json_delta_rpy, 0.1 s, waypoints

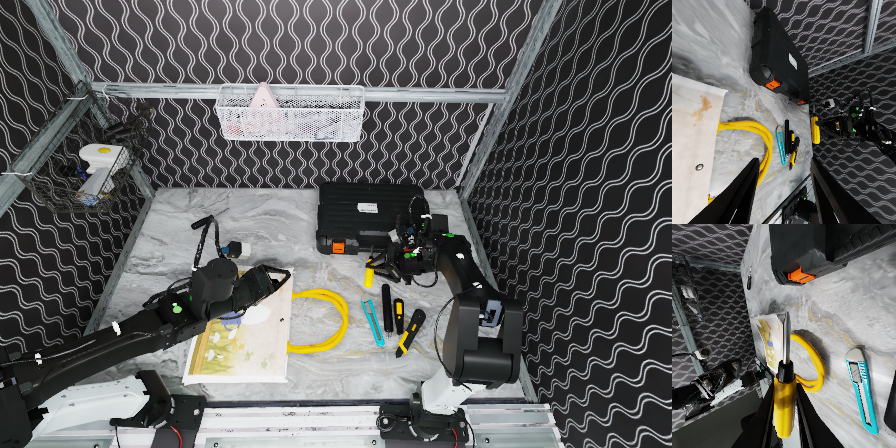R 322 -181 157, 17 81 -56, -9 -55 -83, 20. L 257 47 197, 64 -63 -45, 0 -58 81, 49. Camera -133 -84 893, 63 0 -78, 4 -100 3

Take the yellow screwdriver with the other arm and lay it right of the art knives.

{"right": {"position": {"x": -62.1, "y": -119.6, "z": -14.5}, "rotation": {"roll": -23.1, "pitch": 4.7, "yaw": -2.7}, "grip": 0.09}, "left": {"position": {"x": -1.4, "y": 2.2, "z": -2.2}, "rotation": {"roll": 0.4, "pitch": 0.1, "yaw": -0.4}, "grip": 0.54}}
